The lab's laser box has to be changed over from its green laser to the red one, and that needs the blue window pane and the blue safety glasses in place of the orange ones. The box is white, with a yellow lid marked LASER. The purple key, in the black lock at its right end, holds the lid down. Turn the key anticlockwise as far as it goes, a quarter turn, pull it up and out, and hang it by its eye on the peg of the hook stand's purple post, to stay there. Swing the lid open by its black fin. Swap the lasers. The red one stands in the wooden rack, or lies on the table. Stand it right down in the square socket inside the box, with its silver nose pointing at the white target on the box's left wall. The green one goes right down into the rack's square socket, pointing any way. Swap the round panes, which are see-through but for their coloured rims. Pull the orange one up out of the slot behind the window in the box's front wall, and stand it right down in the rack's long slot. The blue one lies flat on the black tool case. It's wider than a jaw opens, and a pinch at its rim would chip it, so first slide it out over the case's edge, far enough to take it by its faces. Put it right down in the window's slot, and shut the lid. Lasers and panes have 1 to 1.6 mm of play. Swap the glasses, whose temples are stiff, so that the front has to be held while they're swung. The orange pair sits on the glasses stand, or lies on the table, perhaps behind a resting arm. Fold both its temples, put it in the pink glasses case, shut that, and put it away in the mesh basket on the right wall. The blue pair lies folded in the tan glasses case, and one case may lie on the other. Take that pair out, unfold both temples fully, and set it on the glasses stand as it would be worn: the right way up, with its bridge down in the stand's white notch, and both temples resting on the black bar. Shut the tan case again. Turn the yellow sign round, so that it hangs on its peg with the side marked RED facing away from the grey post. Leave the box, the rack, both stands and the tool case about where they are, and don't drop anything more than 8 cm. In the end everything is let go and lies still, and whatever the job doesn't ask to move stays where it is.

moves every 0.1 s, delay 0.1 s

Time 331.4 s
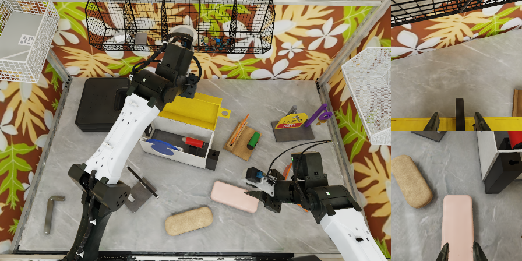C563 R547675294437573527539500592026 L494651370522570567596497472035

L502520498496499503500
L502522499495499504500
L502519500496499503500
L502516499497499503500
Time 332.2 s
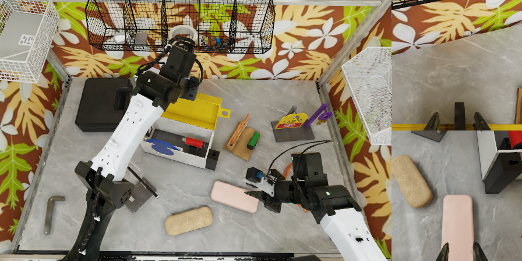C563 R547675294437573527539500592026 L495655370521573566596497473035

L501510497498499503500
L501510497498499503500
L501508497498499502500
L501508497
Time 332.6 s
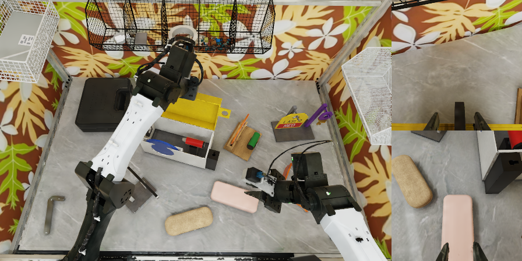C563 R547675294437573527539500592026 L495655370521573565596497473035

L501508497
L501508497
L501508497
L501508497498500502500
L501508497498500503500
L501508497498500503500
L501508497498500502500
L501510497498500503500
L501512497497500503500
L501510498498500503500
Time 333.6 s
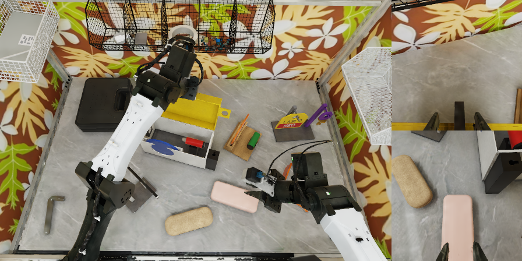C563 R547675294437573527539500592026 L495655370521573565596497473035

L501508498
L501510498498500503500
L501511497498500503500
L501512497497500503500
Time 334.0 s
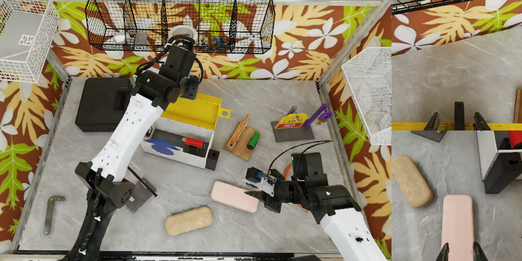C563 R547675294437573527539500592026 L495654370521572566596497473035

L501512497498500503500
L501506498
L501507498
L501498497
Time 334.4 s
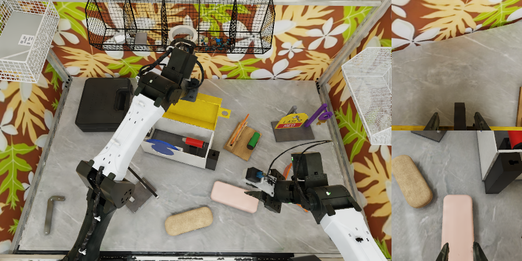C563 R547675294437573527539500592026 L495658370520574564596498473035

L501497497
L501497497
L500498497
L500497497
L500497497
L500497496
L500497496
L500496496
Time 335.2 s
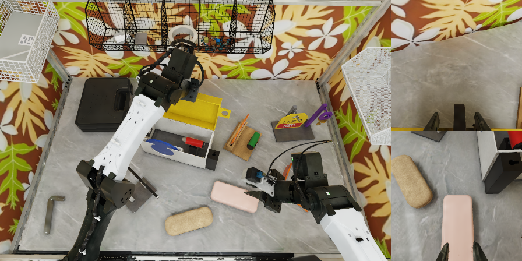C563 R547675294437573527539500592026 L495659371520574564596498473035

L500494495
L500493495
L500493495
L500493495
L500493495
L500493495
L500493495
L499494495
L500495495
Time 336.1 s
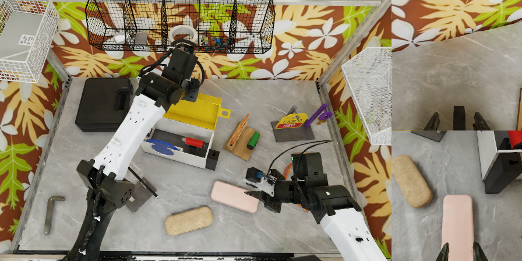C563 R547675294437573527539500592026 L495658371520574564596498473035

L500495495
L500495495
L499495495
L499495495
L499496495
L500496495
L499496495
L499496495
L500496495
L500496495
L499496495
L499495495
L499496495
L499496495
L499496495
L499496495
L500496495
L500496495
L499496495
L499496495
L499496495500500502495
L500496495500500502495
L499495495500500501494
L500496495500500501494
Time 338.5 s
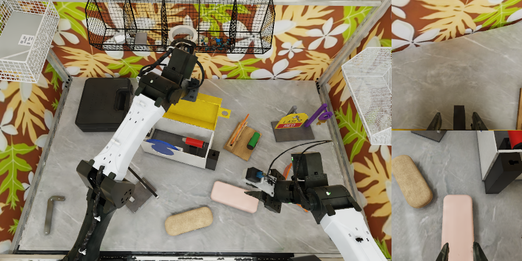C563 R547675294437573527539500592026 L495658371520574565596497473030

L500499495499500502494
L500499495499500502494
L500499495499500502494
L500507496498500502494
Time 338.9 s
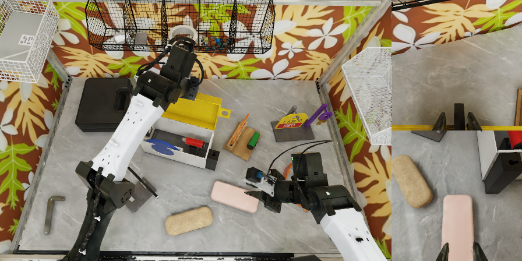C563 R547675294437573527539500592026 L495655371521572566596497473021

L500512496497500503494
L500512496497500503494
L500504496499500502495
L500503497499500502495
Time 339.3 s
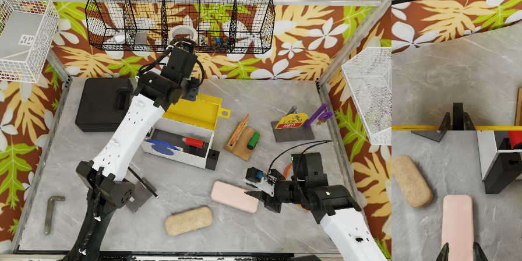C563 R547675294437573527539500592026 L495656370520573565596497473012

L499502497499499502495
L498501497499499502495
L498501497499499502495
L498501497499499501495
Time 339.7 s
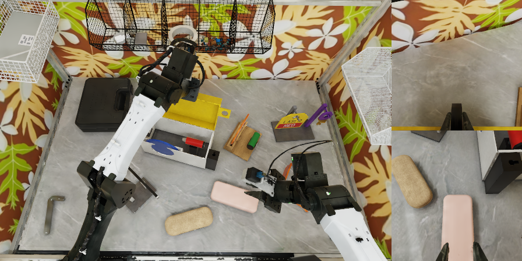C563 R547675294437573527539500592026 L496657370520574565596498472010

L498500497499499501507
L498501497
L498501497
L498501497
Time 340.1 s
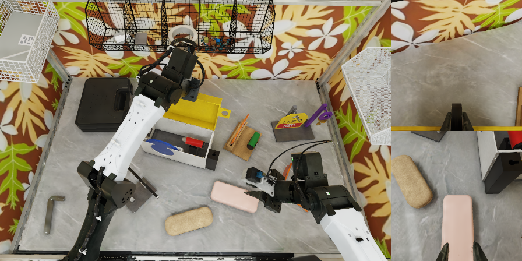C563 R547675294437573527539500592026 L496657370520574564596498472010

L498501497
L498501497
L498501497
L498501497
L498501497
L498501497
L498501497
L498501497
L498501497
L499501498
L499500499500500500500
L500500500
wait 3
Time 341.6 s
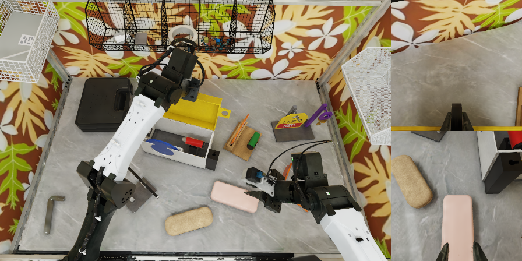C563 R547675294437573527539500592026 L496657370520574565596498472010

hold
hold
L500500500500500500508
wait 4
L499498495502500499500
L497496490505500499500
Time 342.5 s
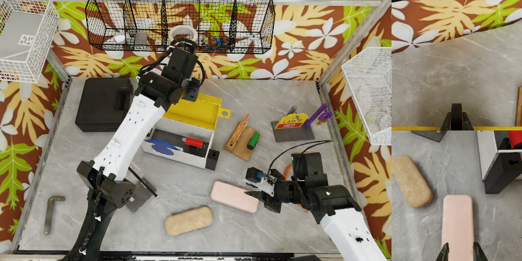C563 R547675294437573527539500592026 L496657370521573565596498472010

L496494486507500498500
L496492484507500498500
L495492482507500498500
L495492480506500499500
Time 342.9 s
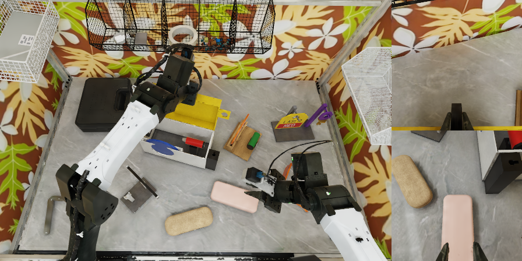C563 R547675294437573527539500592026 L495655368523567570596497472010

L494493478507500499500
L494493477507500499500
L494495476507500499500
L494495476507500499500
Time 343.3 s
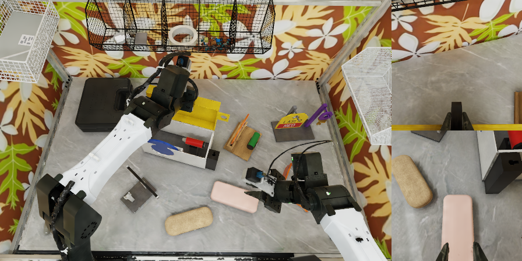C563 R547675294437573527539500592026 L494653364525560576596497471010

L494496477508500499500
L495497477508500499500
L495498477508500498500
L495499478509500498500
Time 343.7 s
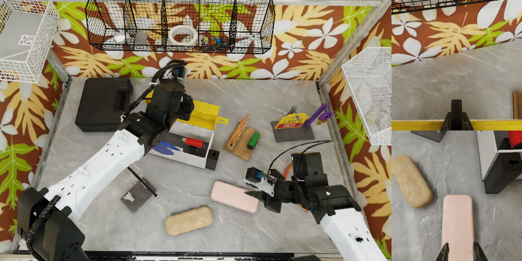C563 R547675294437573527539500592026 L492652358526550582596497471010

L495499478509500498500
L496500478509500498500
L496501478508500498500
L496502479509500498500
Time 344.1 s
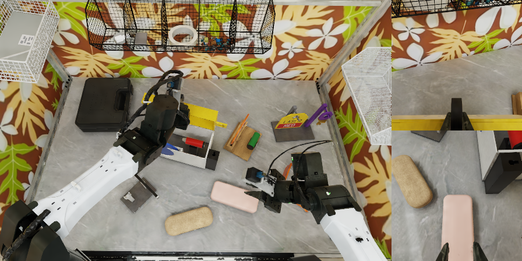C563 R547675294437573527539500592026 L490652353528542587596497471010

L496502479509500498500
L497503479509500498500
L496504478509500498500
L496505477510501498500
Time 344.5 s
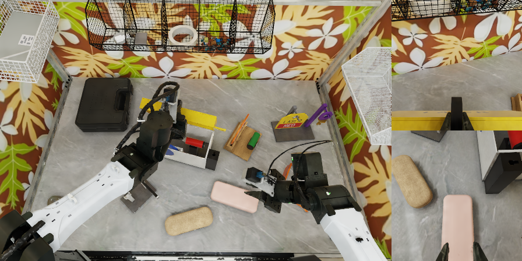C563 R547675294437573527539500592026 L489652348528532590596497471010

L496507476511501498500
L497507476512501498500
L497508477512500497500
L497510476513500497500
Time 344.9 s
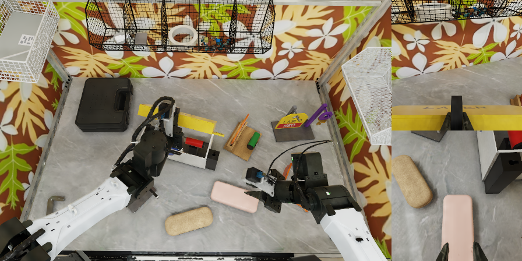C563 R547675294437573527539500592026 L487654342529519594596497471010

L497511476514501497500
L496513475514501497500
L497515475513501497500
L497516477513501497500
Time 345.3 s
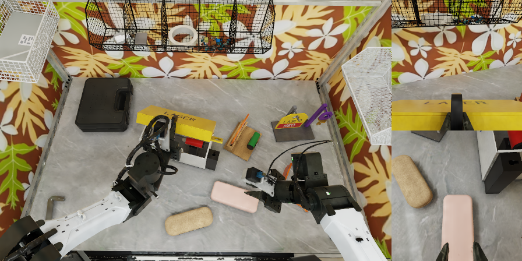C563 R547675294437573527539500592026 L485657336530507595595498470010

L497517479511501498500
L498519479509501499500
L498522479503501500500
L498524480499501502500
